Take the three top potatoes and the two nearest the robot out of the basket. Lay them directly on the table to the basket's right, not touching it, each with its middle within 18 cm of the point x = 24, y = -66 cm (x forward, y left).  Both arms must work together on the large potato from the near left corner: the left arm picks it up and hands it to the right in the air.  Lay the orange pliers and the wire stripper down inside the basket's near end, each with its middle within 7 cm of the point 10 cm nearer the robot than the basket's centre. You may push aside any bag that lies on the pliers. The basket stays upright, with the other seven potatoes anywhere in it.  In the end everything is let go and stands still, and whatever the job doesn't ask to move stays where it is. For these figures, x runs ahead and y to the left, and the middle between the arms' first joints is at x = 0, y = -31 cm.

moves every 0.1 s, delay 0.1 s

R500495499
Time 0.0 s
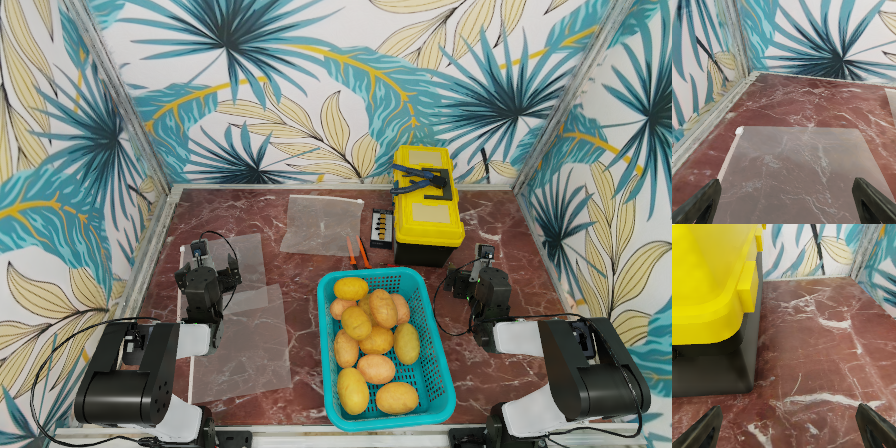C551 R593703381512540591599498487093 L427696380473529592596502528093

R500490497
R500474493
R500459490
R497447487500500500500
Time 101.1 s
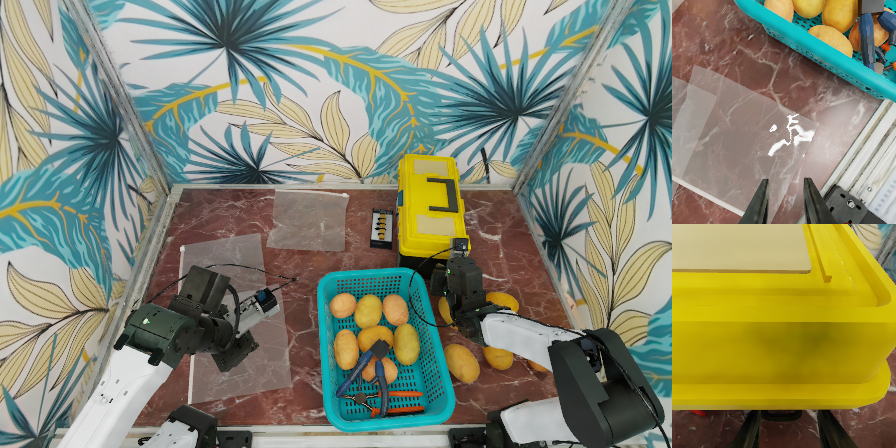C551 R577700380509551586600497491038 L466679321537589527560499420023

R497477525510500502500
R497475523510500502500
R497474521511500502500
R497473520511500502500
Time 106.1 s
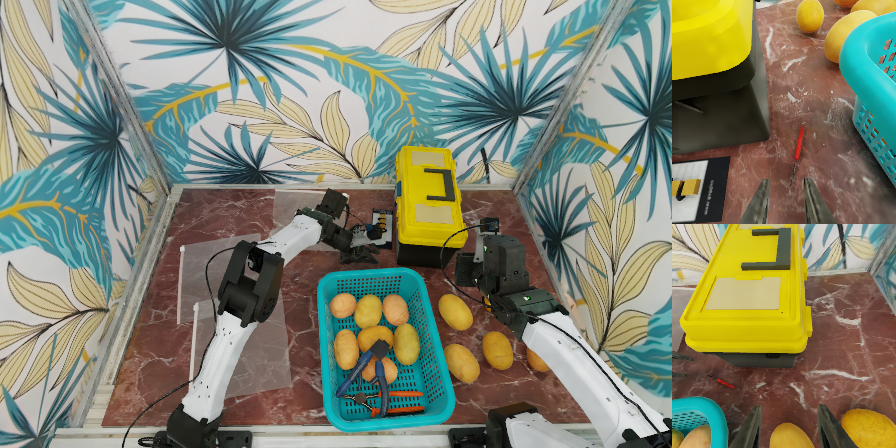C551 R581675370501558581600503496038 L535709391584553489481510402023

R499520484489496497500 L499513493494501500500
R500517487491498497500 L499510494495501500500
R500513489493499498500 L500505496497501499500
R501510492495499499500 L500501497
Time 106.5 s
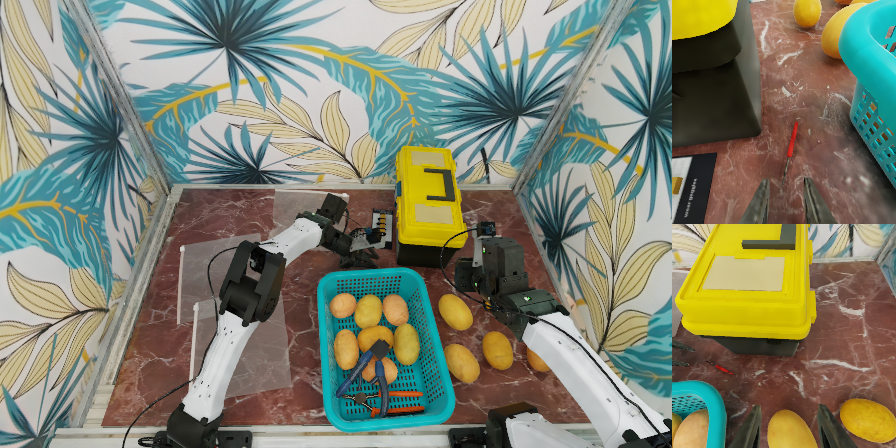C551 R580678367500564577600501499038 L535713389584552486481505402023

R501507495497500499500 L500498498
R500504498 L500497500
R500503499 L500497501
R500503500 L500498501
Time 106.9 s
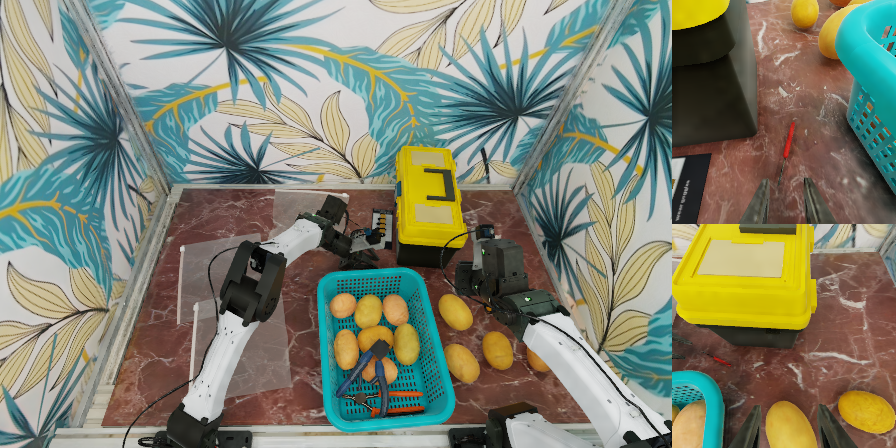C551 R580679366500566575600500500038 L535713389584552485480504402023

R501502500 L500498501
R501502500 L500498501
R501502500 L500498501
R500502500 L500498501
R500502500 L500498501
L500498501
L500498501
L500498501
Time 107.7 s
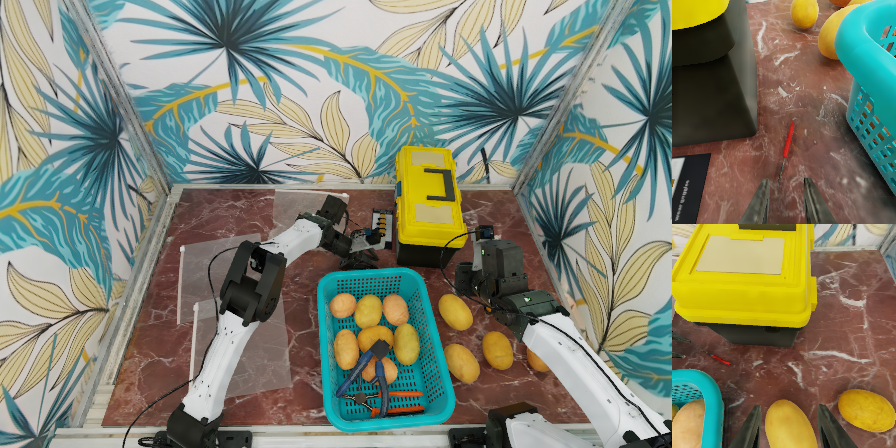C551 R580680366500566575600500500038 L535713389584552485480504402023

L500498501
L500498501
L500498501
L502499501501501500500
L504501500501502500500
L509504500500505500500
L513512497499509501500
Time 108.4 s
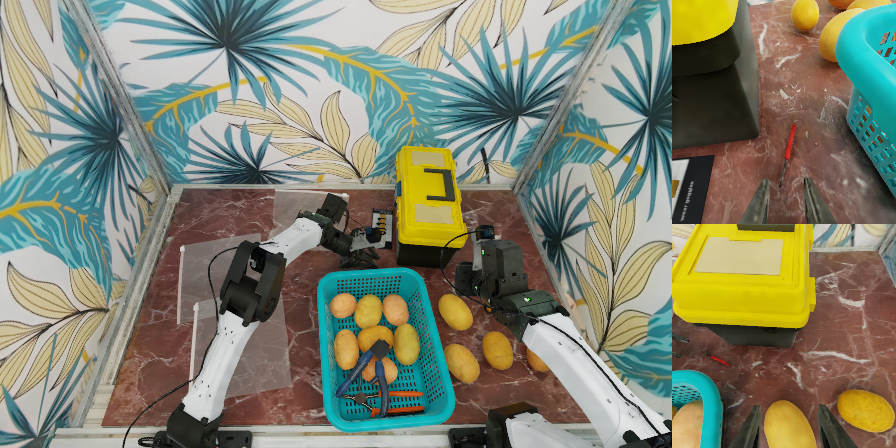C551 R581680366501566575600500499038 L535711390585551486480505402023

L515522494498511501500
L516529487496512502500
L513529482495510503500
L510525482495508502500
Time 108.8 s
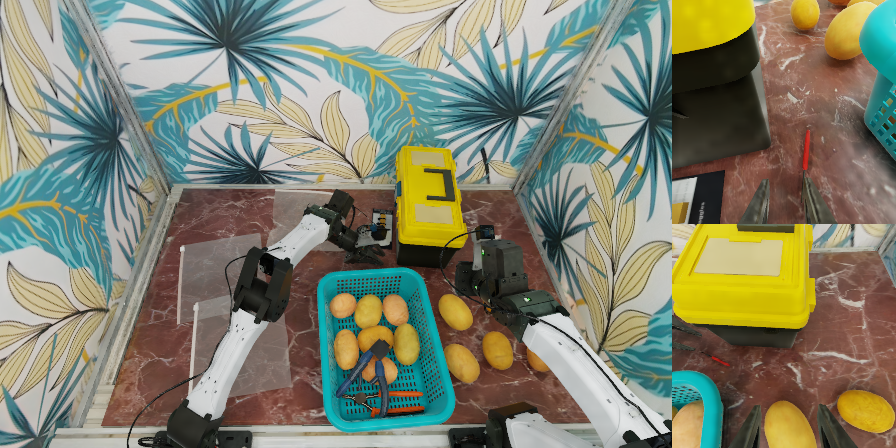C551 R581680366501566575600500499038 L541715392583551480472507404023

L505519484496505502500
L504514490497503501500
L504512493
L504513493
